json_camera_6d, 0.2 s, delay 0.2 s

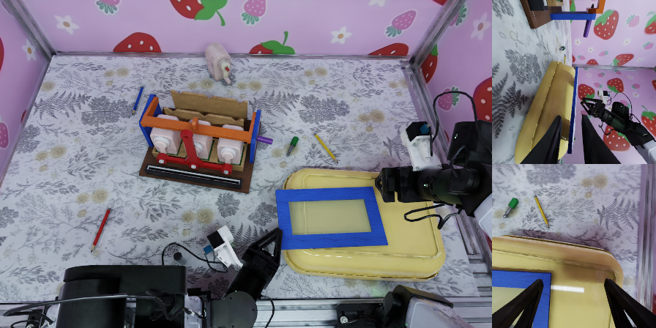R 328 37 645, -7 0 100, 100 -5 7, 85. L 61 152 622, 53 -69 49, 7 -54 -84, 27. Camera 696, 3 -47 -88
{"right": {"position": [0.328, 0.037, 0.645], "rotation": [-0.055, -0.998, -0.005, 0.996, -0.055, 0.074], "gripper": 0.085}, "left": {"position": [0.061, 0.152, 0.622], "rotation": [-0.847, -0.473, 0.242, 0.065, -0.545, -0.836], "gripper": 0.027}}

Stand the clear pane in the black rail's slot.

{"right": {"position": [0.296, -0.014, 0.671], "rotation": [-0.201, -0.976, -0.088, 0.966, -0.212, 0.147], "gripper": 0.072}, "left": {"position": [0.071, 0.139, 0.630], "rotation": [-0.847, -0.476, 0.235, 0.073, -0.543, -0.837], "gripper": 0.026}}
